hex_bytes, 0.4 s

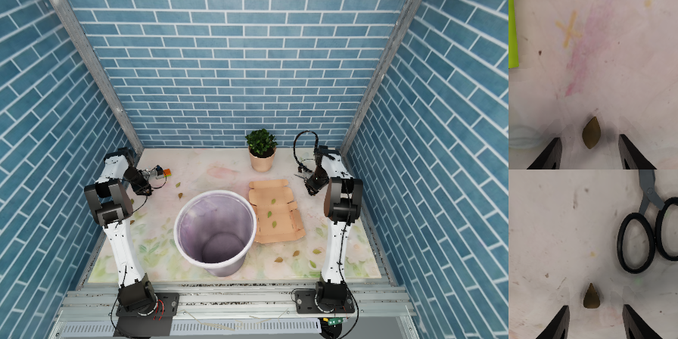R 302 857 587, 1 100 2, 75 -2 66, 49. L -500 865 587, 11 99 9, 56 1 -83, 51. Camera 883, 1 77 64, 100 -2 0

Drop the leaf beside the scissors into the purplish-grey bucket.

7DC7DF8668267C97F578B7DC82D8567DF7F77F0745
